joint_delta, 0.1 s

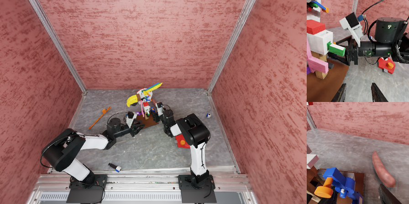R joints 24 117 46 56 -7 2, 454 -76 88, 82 50 -27, 51 -86 -3, 57. L joints -32 93 29 50 26 -9, 305 14 148, 49 -84 -22, -81 -53 24, 35. Camera -124 -60 889, 64 0 -77, 0 -100 0

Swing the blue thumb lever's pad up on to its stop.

R456456489429527494499
